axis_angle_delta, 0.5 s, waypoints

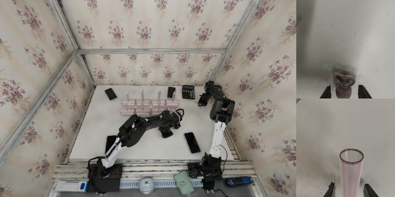R 506 -428 20, 18 1 -98, -83 54 -15, 38. L 222 -78 25, 0 -1 -100, -94 -35 1, 36. Camera -133 56 875, 63 -2 -77, -2 -100 1

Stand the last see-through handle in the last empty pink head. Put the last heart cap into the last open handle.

right position: 0.1 0.3 -0.3; rotation: -0.01 -1.00 -0.01 0.5; gripper: 2.7
left position: -0.2 0.5 -0.6; rotation: 0.73 0.69 0.00 0.7; gripper: 2.9
